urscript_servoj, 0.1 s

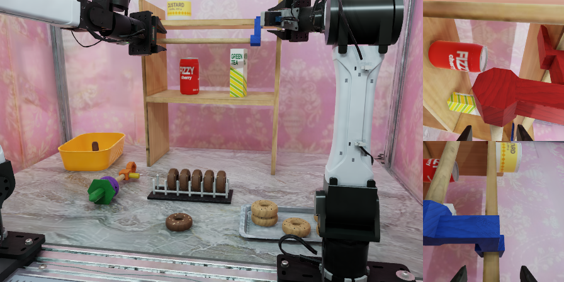R joints -2 95 86 12 -55 -89, 470 -187 426, 61 79 3, -5 0 100, 46. L joints -26 85 77 -2 -5 -94, 439 99 377, 91 -37 -17, 18 -1 98, 41. Camera -508 -185 358, 96 15 -25, 16 -99 0
servoj([-0.0381, 1.6538, 1.5050, 0.2174, -0.9562, -1.5512]) # right
rq_move(131) # right
servoj([-0.4617, 1.4761, 1.3479, -0.0357, -0.0804, -1.6427]) # left
rq_move(145) # left

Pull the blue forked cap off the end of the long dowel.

servoj([0.0074, 1.6885, 1.5429, 0.2003, -0.8952, -1.5611]) # right
rq_move(132) # right
servoj([-0.4542, 1.5287, 1.3851, -0.0078, -0.0776, -1.6378]) # left
rq_move(143) # left
